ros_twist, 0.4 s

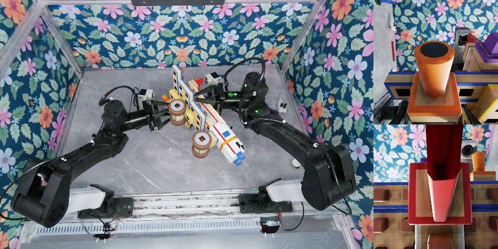R 260 -30 343, 0 100 0, -2 0 -100, 33. L 266 45 279, 27 -96 2, -1 2 100, 53. Camera -148 10 877, 51 -2 -86, -3 -100 1

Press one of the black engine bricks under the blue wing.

right_twist: {linear: {x: 0.001, y: -0.001, z: -0.001}, angular: {x: 0.00, y: 0.00, z: 0.00}}
right_gripper: {position: 0.000}
left_twist: {linear: {x: -0.009, y: 0.032, z: -0.002}, angular: {x: 0.01, y: -0.02, z: -0.01}}
left_gripper: {position: 0.053}
